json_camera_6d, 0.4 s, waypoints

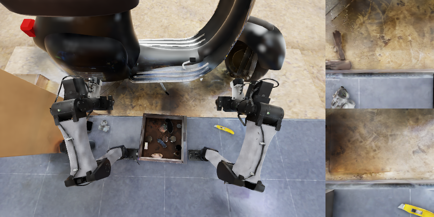R 325 -33 610, 1 -19 98, 100 1 0, 92. L -307 -38 622, 0 -17 99, 100 3 0, 92. Camera 897, -1 -30 -95
{"right": {"position": [0.325, -0.033, 0.610], "rotation": [0.014, -0.981, -0.194, 1.000, 0.014, -0.003], "gripper": 0.092}, "left": {"position": [-0.307, -0.038, 0.622], "rotation": [0.030, -0.985, -0.168, 1.000, 0.029, 0.004], "gripper": 0.092}}

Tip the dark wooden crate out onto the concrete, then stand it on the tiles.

{"right": {"position": [0.311, -0.020, 0.618], "rotation": [0.063, -0.981, -0.184, 0.998, 0.067, -0.018], "gripper": 0.065}, "left": {"position": [-0.293, -0.027, 0.629], "rotation": [0.030, -0.985, -0.168, 1.000, 0.029, 0.004], "gripper": 0.065}}
